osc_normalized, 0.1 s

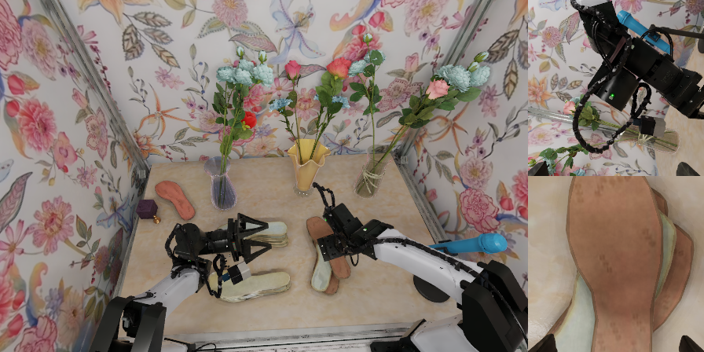R 292 -148 90, 39 5 -92, 23 -97 4, 79. L 244 73 264, 2 -100 7, -18 -7 -98, 81. Camera -80 79 883, 65 -2 -76, -5 -100 -2

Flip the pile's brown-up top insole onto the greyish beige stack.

[-0.020, -0.015, -0.058, -0.014, 0.029, -0.001, -0.69, 0.000, 0.000, 0.000, 0.000, 0.000, 0.000, -0.75]
